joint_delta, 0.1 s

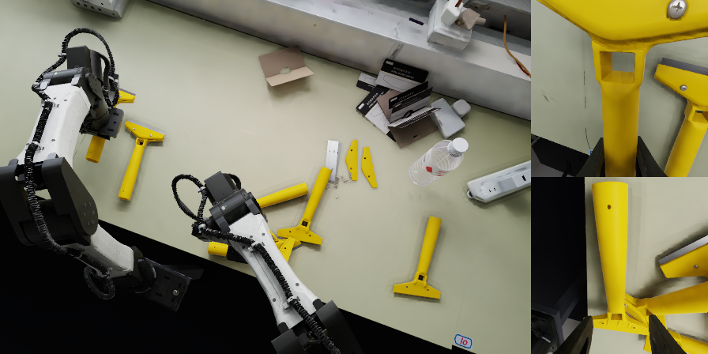R joints 56 107 80 -73 -3 -48, 162 22 73, -15 -12 -98, 96 23 -17, 49. L joints 33 106 78 -60 -15 21, 270 455 76, -11 24 -96, 19 -95 -26, 26. Camera 138 -24 932, 21 9 -97, 39 -92 0

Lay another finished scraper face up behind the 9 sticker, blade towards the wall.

R502500494503499500501 L501500493502503503474
